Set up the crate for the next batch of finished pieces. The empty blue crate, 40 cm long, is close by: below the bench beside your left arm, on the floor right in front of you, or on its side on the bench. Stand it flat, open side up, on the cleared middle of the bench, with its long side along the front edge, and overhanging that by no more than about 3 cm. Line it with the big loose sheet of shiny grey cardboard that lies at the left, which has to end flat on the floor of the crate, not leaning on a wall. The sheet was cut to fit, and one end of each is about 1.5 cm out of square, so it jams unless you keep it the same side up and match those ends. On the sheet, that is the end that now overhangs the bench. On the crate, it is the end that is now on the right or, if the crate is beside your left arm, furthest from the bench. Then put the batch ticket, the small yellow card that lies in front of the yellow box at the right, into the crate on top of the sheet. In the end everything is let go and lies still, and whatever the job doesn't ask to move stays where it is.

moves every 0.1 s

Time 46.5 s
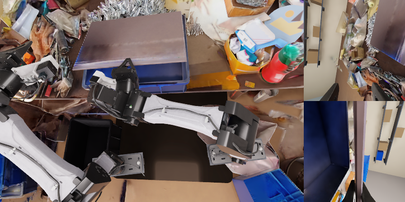C574 R461652326496533594499406533007 L409618316520540589518588456051

hold
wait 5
R499505501498499501494
R499510501496500502494
R499518502495500502494
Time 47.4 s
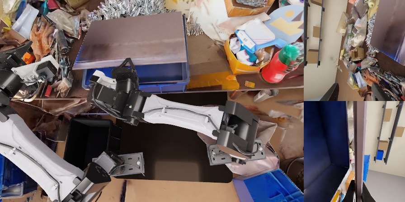C574 R462652326496534594500406534007 L409618316521540589518588456051

R499525504494499502494
R499531506492499501494
R500535506492499500494
R501539508490499499494
